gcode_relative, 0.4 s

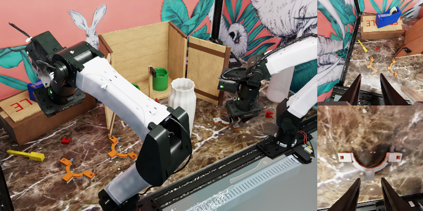R 137 -206 35, 19 -6 -98, -22 -98 1, 47. L 225 370 276, 60 11 -79, 18 -98 -1, 43. Camera -474 480 797, 67 -40 -62, -51 -86 0

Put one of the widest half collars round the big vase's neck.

T1 G91 G1 X0.2 Y-0.6 Z-8.9 A0.0 B0.4 C0.5 S48.4
T2 G91 G1 X0.0 Y0.0 Z0.0 A0.0 B0.0 C0.0 S42.3
